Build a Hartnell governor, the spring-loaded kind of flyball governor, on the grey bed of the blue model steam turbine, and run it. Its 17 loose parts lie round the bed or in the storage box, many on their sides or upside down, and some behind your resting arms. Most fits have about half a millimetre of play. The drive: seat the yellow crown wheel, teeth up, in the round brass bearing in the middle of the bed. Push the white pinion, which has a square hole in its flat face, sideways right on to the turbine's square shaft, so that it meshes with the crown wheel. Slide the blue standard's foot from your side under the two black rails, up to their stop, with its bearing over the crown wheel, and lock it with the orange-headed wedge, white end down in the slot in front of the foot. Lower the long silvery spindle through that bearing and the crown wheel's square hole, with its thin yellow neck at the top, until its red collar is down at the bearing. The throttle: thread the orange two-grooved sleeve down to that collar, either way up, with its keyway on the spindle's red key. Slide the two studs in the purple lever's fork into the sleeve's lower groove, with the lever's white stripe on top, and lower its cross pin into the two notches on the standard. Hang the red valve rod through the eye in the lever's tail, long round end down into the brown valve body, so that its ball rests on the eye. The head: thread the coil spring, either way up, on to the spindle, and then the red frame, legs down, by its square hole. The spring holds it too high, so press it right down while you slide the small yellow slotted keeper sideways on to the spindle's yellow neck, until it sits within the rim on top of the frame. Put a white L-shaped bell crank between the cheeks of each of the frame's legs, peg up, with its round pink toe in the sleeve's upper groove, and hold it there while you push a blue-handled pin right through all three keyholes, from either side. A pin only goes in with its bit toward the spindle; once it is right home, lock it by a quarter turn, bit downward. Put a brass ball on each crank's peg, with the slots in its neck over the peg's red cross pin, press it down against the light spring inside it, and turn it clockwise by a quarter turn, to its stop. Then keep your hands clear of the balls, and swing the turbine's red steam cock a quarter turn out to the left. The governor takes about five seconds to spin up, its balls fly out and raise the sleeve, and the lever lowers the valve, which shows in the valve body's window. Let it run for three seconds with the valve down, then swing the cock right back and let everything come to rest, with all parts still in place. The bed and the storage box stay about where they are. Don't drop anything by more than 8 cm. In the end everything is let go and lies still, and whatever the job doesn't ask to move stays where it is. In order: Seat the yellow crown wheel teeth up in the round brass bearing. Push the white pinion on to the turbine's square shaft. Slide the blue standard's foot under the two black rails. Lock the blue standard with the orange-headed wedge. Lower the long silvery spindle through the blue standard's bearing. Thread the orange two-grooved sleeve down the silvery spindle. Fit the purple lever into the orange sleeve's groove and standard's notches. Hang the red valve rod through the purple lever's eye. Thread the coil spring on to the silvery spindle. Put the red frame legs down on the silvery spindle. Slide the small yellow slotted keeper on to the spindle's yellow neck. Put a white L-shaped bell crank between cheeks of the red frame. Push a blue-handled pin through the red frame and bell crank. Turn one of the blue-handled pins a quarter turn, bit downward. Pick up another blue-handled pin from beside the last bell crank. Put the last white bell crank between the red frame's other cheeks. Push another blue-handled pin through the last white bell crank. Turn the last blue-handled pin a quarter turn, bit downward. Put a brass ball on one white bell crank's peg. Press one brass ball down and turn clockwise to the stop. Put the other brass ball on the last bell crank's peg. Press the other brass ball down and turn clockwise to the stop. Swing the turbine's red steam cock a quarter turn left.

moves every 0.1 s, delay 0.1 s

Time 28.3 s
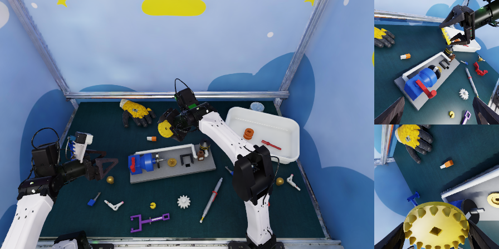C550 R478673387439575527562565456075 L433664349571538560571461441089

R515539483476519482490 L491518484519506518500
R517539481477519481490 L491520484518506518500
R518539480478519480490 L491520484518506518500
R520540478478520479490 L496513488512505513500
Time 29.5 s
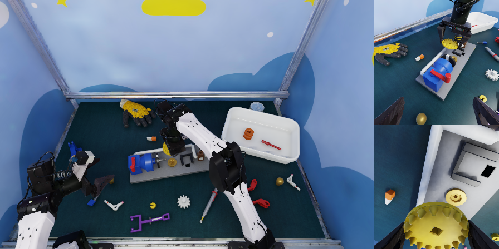C550 R483697379484598509544515412075 L428672343564539566572501430089

R526537480491510481490
R523532483492507485490
R521529485493504488490
R518528487494503489490
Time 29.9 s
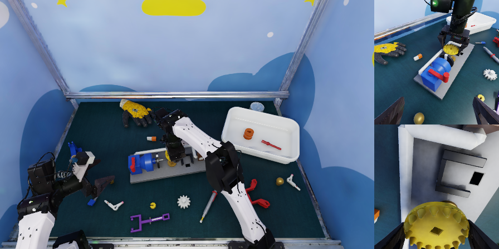C550 R485705376493600505538507408075 L428672342565539565571500430089

R513526487494502490490
R509527485494502489490
R507527484494502489490
R507527484494502489490
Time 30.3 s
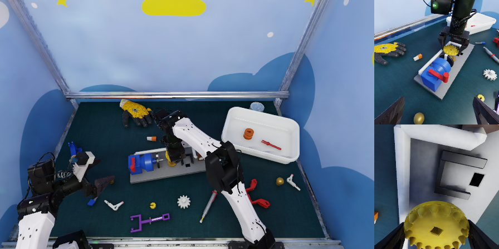C550 R485705376494600506537507408075 L429672342565539565571500430089

R504528484493502490490
R502529484493502490490
R499530483493501491490
R496531483493501491490
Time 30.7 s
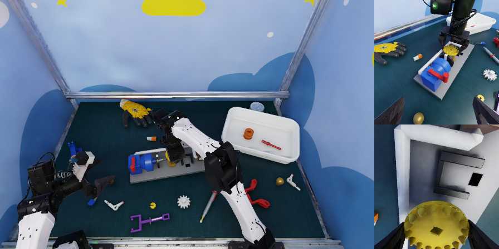C550 R485705376496600506537507407075 L429672342565539565571499430089

R496531483493501492490
R496531483493501493490
R497531483493501494490
R496530483493500494490
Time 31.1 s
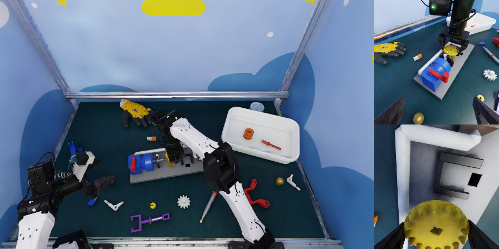C550 R485705376498600506536507407075 L429672342565539565571499430089

R496531483493500494490
R496530483493500494490
R496530483493500495490
R496530483493500495490
R496530483493500495490
R499523487494500496490
R501516491496500496490
R503510494497500497490
R504503497498500498490
R506497500499500499490
R507490503500500500490
R511481499
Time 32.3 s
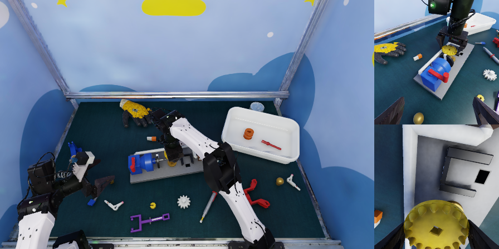C550 R483705378495599509536510407075 L429672342565539565571499430089

R514474494497500496490
R517471490495501494490
R520476485493501492490
R522495482490501490490
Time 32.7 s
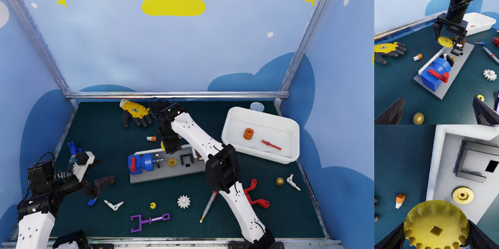C550 R480692382488598517536520409075 L429672342565539565571499430089

R524510480488501488490
R523518480488501488490
R521518483489501489490
R519514486491501490490
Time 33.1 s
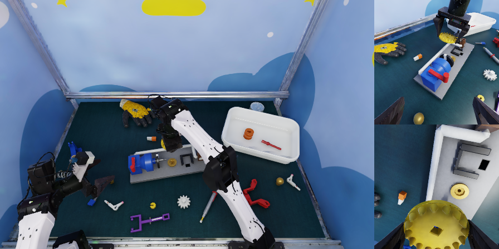C550 R481689380489598515536518409075 L428672342565539565571499430089

R518514487491501491490
R516512489493501492490
R513507491495501494490
R509502494497501496490
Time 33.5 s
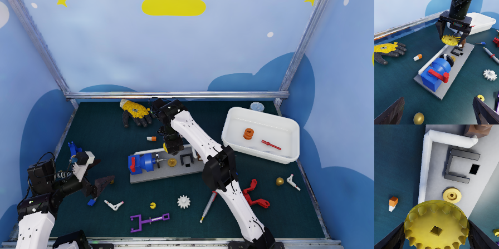C550 R484692378494599509537511408075 L428672342565539565571499430089

R506500496499500497490
R504499499
R502499501
R501498501
